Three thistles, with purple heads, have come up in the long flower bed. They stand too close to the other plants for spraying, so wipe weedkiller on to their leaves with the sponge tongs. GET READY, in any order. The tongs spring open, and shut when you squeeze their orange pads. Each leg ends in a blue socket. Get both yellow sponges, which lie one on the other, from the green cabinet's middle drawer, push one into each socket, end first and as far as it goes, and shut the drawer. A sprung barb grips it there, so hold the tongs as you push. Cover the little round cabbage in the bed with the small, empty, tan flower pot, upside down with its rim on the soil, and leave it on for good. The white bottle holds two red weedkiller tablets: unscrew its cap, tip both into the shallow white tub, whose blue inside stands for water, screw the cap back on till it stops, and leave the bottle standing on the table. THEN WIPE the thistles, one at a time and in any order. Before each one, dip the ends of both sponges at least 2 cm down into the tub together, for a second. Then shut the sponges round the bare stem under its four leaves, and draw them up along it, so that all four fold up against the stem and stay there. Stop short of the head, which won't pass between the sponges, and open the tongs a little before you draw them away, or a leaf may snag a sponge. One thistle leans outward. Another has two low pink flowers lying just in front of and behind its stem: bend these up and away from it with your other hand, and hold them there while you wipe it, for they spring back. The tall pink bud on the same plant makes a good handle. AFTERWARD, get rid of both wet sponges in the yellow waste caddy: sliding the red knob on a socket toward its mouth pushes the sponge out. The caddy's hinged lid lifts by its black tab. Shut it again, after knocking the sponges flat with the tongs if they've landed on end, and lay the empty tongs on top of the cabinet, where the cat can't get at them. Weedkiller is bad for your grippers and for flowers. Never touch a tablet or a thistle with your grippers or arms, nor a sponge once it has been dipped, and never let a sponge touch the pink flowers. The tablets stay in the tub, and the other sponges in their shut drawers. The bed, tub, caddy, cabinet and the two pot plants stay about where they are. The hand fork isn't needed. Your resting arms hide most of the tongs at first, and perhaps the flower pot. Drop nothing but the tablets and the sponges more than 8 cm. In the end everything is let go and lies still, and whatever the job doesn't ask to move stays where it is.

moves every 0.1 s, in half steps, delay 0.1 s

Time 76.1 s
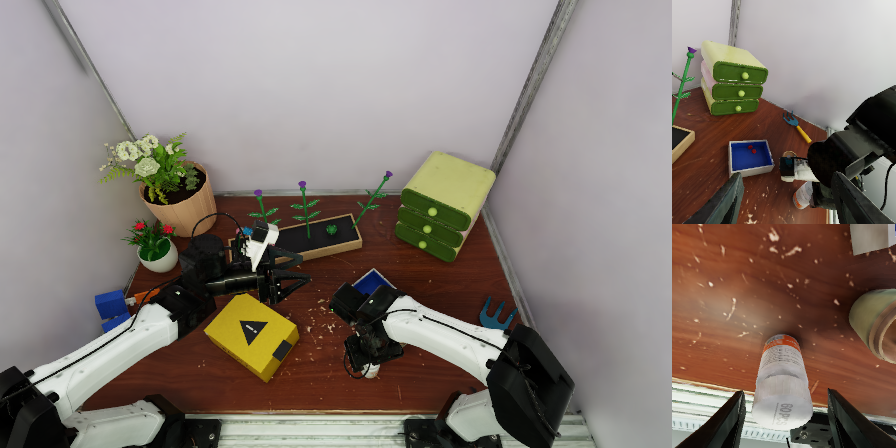C550 R514700317502600499595499530062 L479646346595516525530460413068

R521418522511496512506 L500522517453484500505
R546430525515494513506 L500520517453484500505
R560438528518494513500 L500518517455484502500
R563466537525490512517 L500520517455484502500
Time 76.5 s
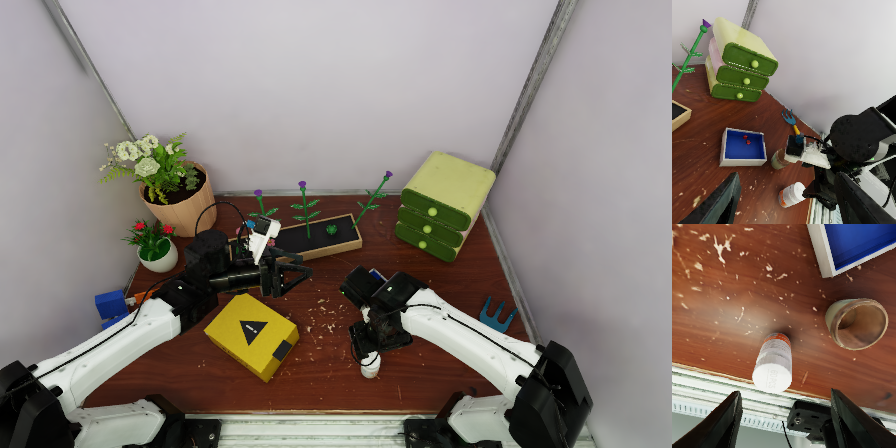C550 R519687322494600507596504527067 L479647349594521528535442427072

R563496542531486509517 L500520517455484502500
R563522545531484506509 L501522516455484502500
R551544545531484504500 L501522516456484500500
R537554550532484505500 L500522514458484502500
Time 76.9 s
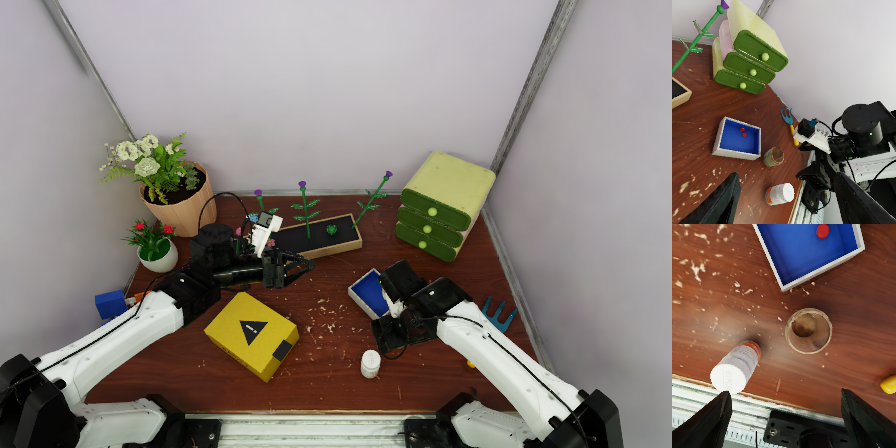C550 R532689326491598518596504528084 L479648352592526529538430440072

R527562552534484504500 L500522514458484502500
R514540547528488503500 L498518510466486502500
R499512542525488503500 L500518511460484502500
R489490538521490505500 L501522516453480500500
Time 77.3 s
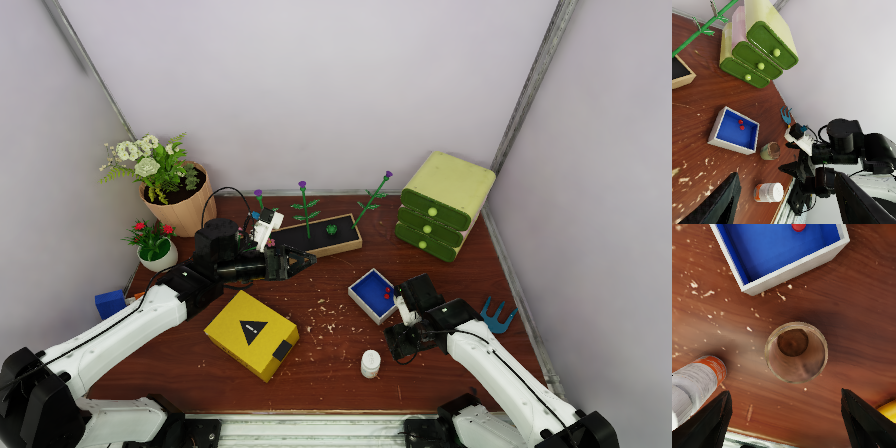C550 R537699328491597525595501531084 L480649353591529530541422453072

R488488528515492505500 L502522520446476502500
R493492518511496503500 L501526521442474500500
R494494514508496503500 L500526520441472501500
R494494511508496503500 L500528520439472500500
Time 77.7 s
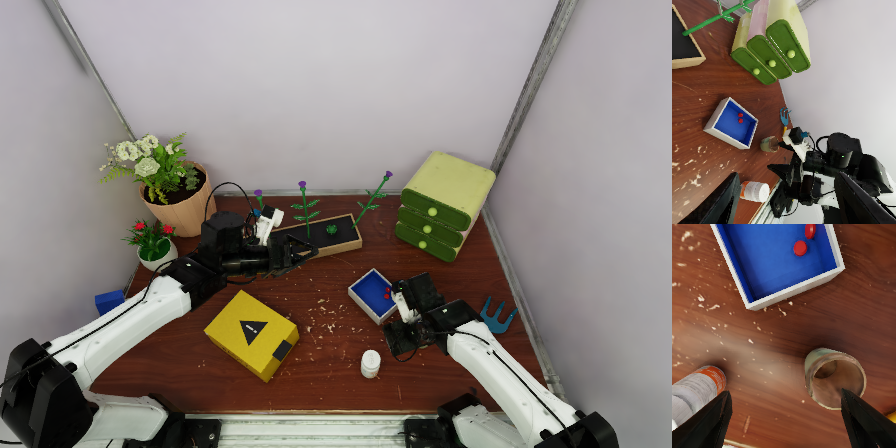C550 R536698331489595529594500533084 L480650357588535531543413474072

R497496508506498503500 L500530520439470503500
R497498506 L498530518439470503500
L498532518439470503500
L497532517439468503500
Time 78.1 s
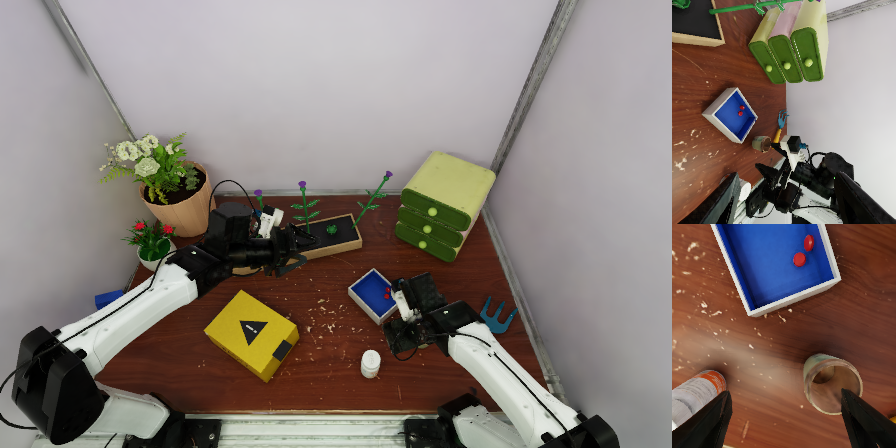C550 R536697333488594532594500534084 L481652362585543532543410506072

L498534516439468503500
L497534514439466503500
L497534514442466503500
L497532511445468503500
